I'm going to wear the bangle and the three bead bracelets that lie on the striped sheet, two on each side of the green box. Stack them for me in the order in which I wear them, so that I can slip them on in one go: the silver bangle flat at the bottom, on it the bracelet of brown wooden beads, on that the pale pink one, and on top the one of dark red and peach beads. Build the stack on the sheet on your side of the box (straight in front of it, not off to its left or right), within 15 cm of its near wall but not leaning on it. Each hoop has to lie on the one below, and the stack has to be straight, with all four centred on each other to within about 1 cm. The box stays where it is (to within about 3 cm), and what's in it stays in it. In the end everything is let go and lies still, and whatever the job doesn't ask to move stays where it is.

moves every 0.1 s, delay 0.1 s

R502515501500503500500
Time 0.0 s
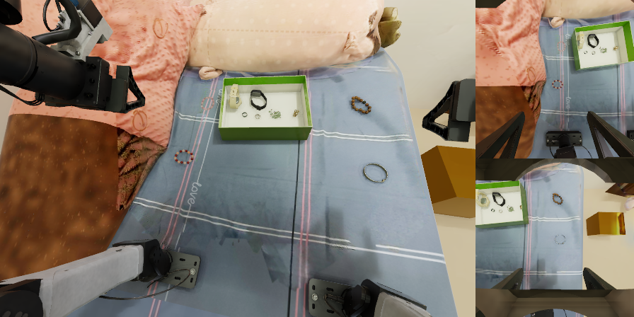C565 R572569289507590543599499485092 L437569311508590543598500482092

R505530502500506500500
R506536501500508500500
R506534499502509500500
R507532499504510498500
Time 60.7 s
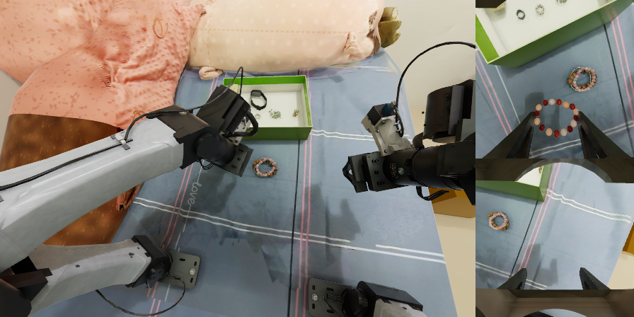C565 R556609289492592537598501517082 L488623304519595526587496450062

L530495505503503497500
L528495507503502497500
L526497507503502498500
L523497506503502498500
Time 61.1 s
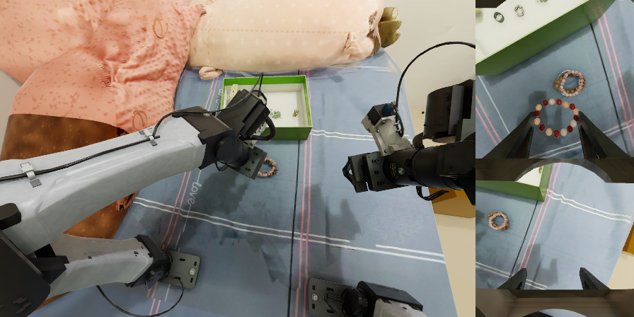C565 R556609289492592537598501517082 L494626303520595525585495448062

L521495506503502498500
L518493507503501497500
L517493508504501497500
L516494507503502497500
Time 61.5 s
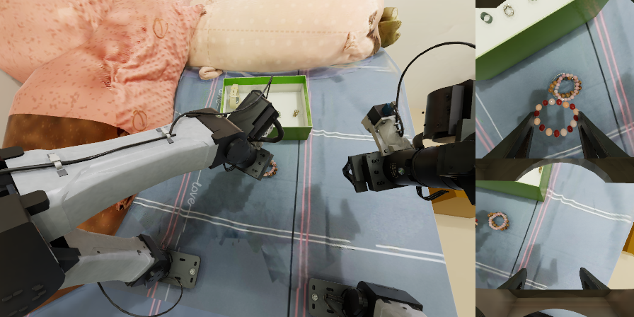C565 R556609289492592537598501517082 L497627304521595524584495447062

L517496506503503498500
L517497507503503498500
L516494506503503497500
L513492506503502497500
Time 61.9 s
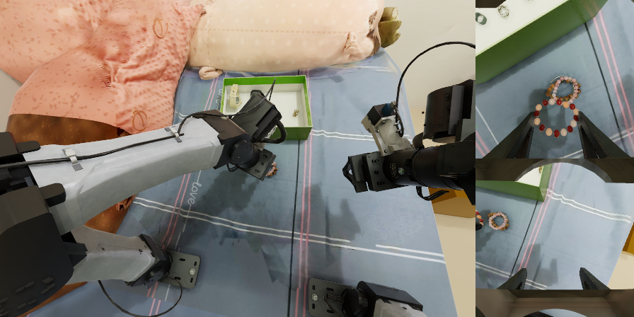C565 R556609289492592537598501517082 L498629304521595524584495446062

L512490505503502497500
L512490505503502498500
L512490505503502498500
L512490505503502498500
L512491505503502498500
L511491505503502498500
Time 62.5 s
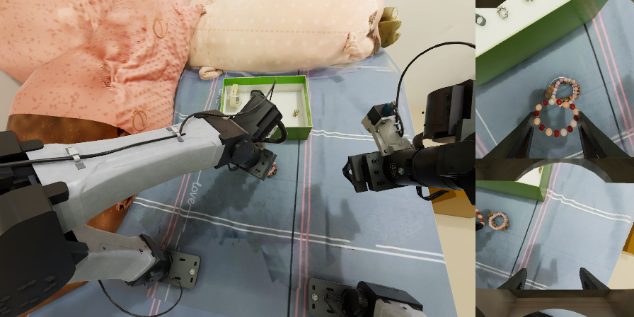C565 R556609289492592537598501517082 L500629305522594525584495445062

L508493504502501498500
L507494503
L507494503
L507494503
L507494503
L507494503
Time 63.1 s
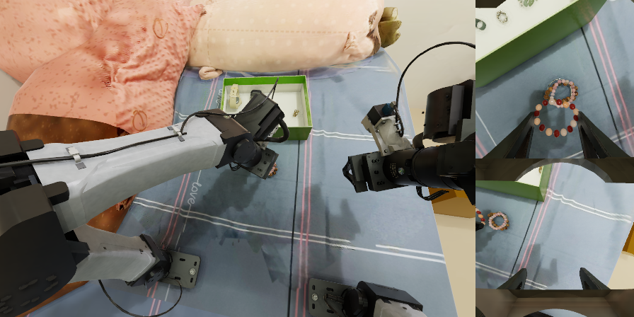C565 R556609289492592537598501517082 L500629305522594525583495445062

L506495503
L503497502
L502498501
L501499501
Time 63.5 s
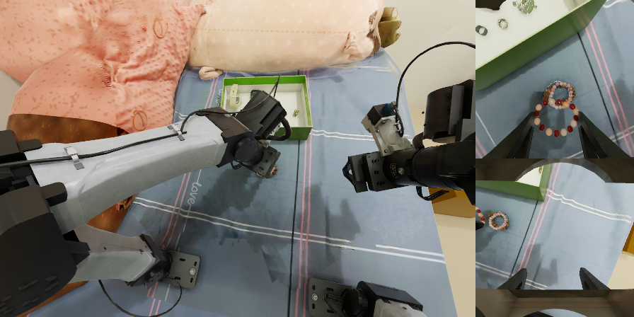C565 R556609289492592537598501517082 L501627305523594526583494445062

hold
L504508501500501501500
L506515502499501502500
L507518501498502502500
L505516501
L505511502500501501500
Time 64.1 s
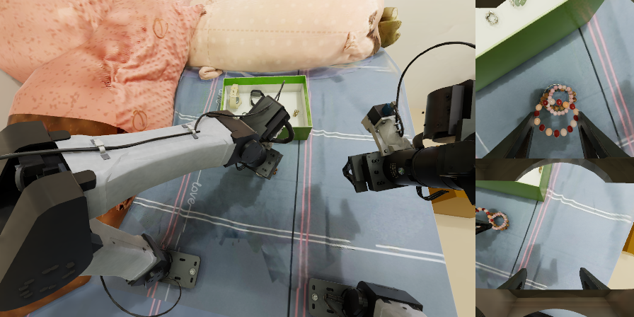C565 R556609289492592537598501517082 L503632306522594524583495444062

L504510500
L502510499499501502500
L501508500
L501508500
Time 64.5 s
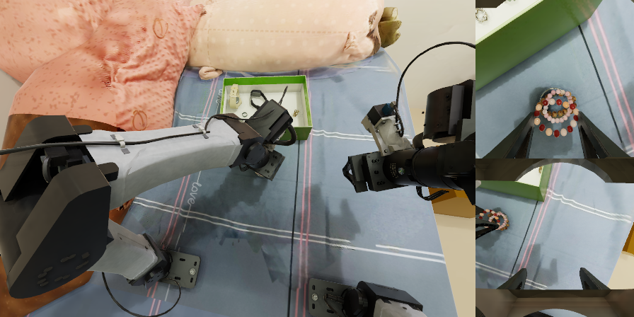C565 R556609289492592537598501517082 L504635306522595523582495443062

L502507501
L502506500500501501500
L500505500
L499503500
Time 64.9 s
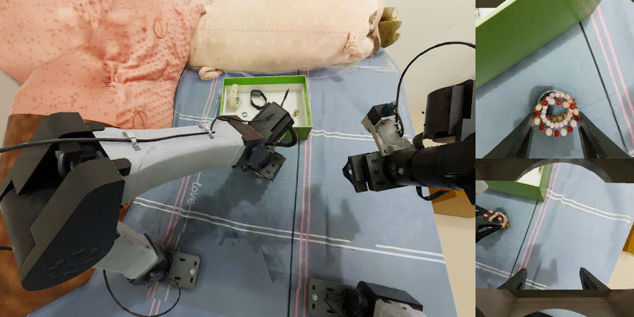C565 R556609289492592537598501517082 L505637306521595523582495443062

hold
hold
hold
L500501500500500500526
L500501500500500500526
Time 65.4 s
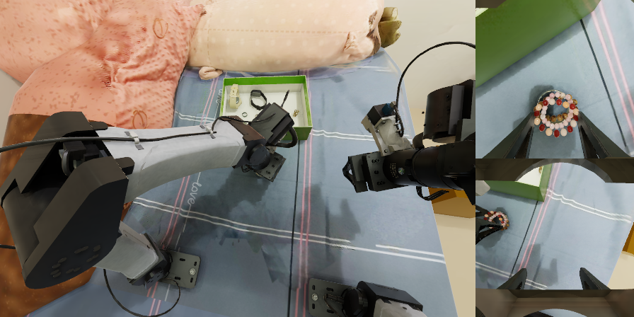C565 R556609289492592537598501517082 L505638306521595523582495443073

L500500500500500500514
L499501500
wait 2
L499476500
L499451500
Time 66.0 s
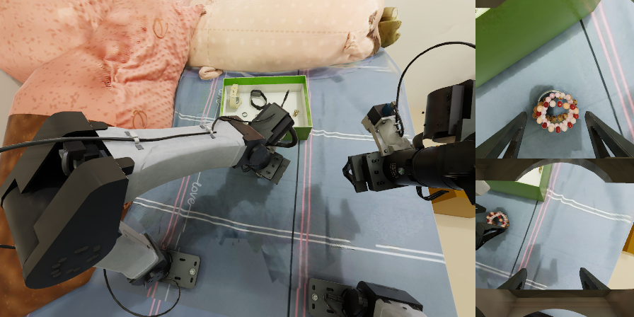C565 R556609289492592537598501517082 L505637306520595522582496443086

L500437503
L501431506505500495500
L487442503504500496500
L473454499503501497500
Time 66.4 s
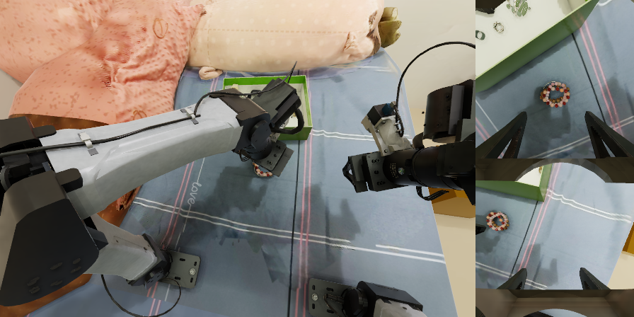C565 R556609289492592537598501517082 L504621305519596520582496443086

L466468499502500498500
L469476500502501497500
L473486496
L475494493
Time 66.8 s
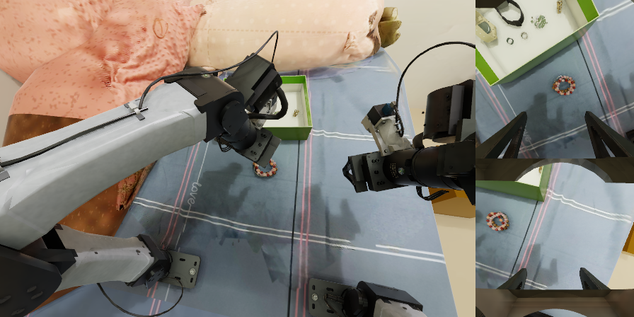C565 R556609289492592537598501517082 L496610307520595525582497444086

L479499491
L482500491
L483501491
L483501491
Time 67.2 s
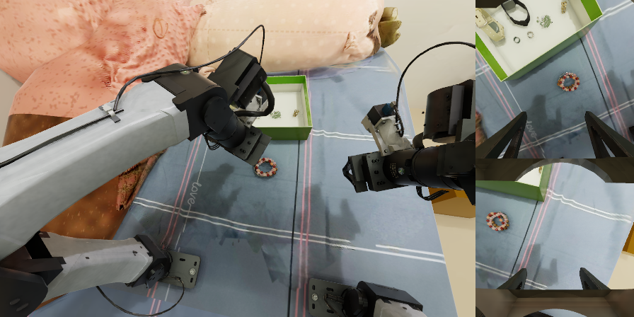C565 R556609289492592537598501517082 L491609307521595525582497443086

L483501491
L483501491
L483501491
L486501491
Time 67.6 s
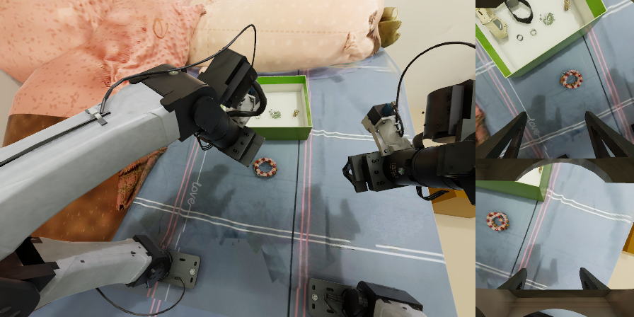C565 R556609289492592537598501517082 L488608306521595525582497442086

L489502491
L491503491
L492503491
L492503492
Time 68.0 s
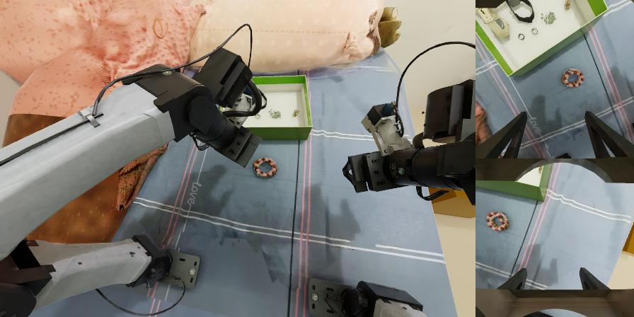C565 R556609289492592537598501517082 L487608306521595525581497442086

L492502492
L492502492
L492502492
L492502492
L492502492
L495502494
L497502497
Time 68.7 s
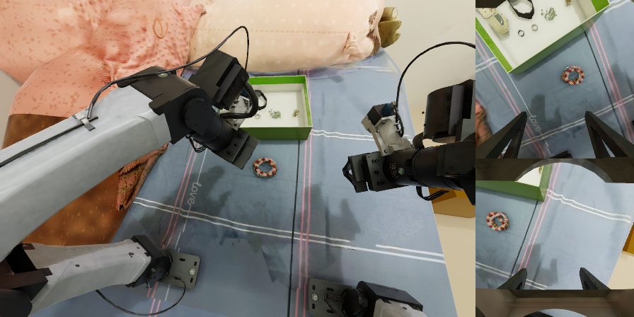C565 R556609289492592537598501517082 L485608305521595523582496442086

L499502498
L499501499
L499501499
L499501499
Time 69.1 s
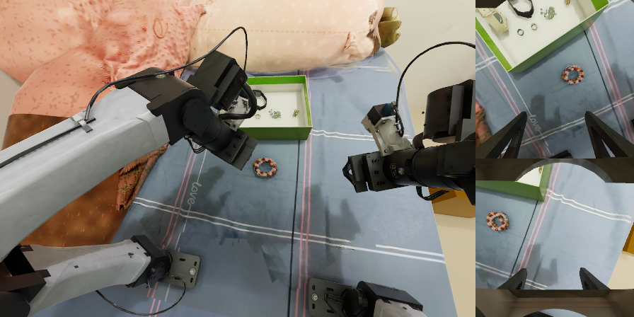C565 R556609289492592537598501517082 L485608304521595523581496442086

L499501499
L499501499
hold
hold
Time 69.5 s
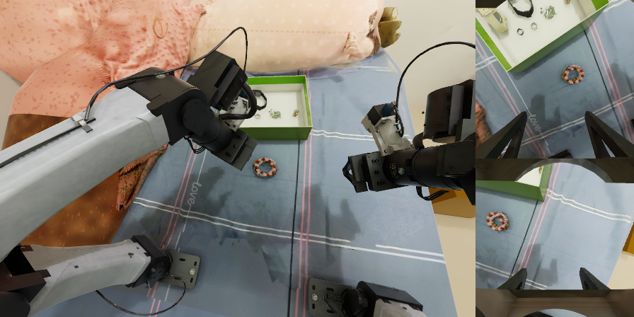C565 R556609289492592537598501517082 L485608304521595523581496442086

hold
hold
hold
hold
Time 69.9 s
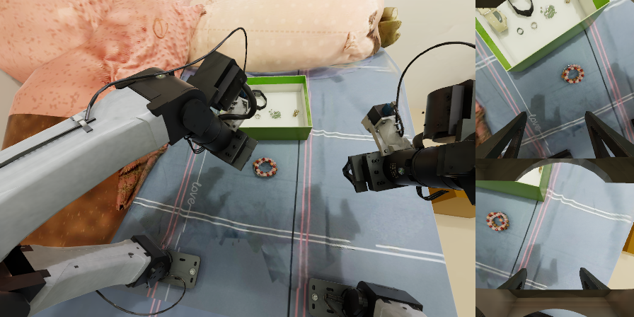C565 R556609289492592537598501517082 L485609304521595523581496442086

hold
hold
hold
hold
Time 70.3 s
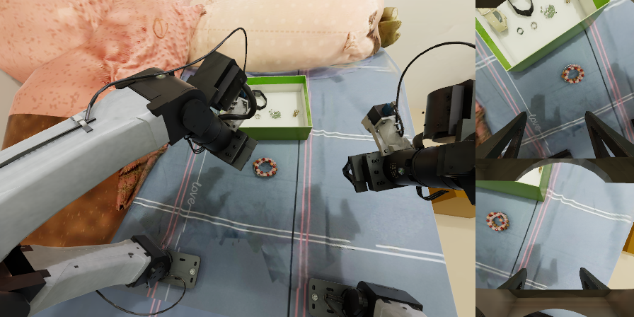C565 R556609289492592537598501517082 L485609304521595523581496442086

done
